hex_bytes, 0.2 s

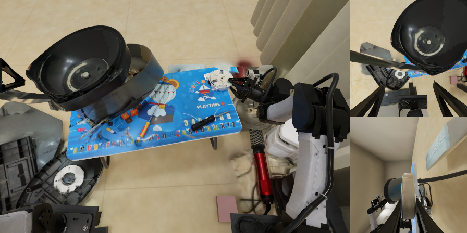R 228 575 464, -86 0 52, -1 100 -1, 24. L -372 283 233, 3 88 47, 100 -1 -3, 92. Camera 587, 0 88 47, 100 0 0

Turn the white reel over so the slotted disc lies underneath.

7E572A7FE8007E87E2D97800800800800800800000
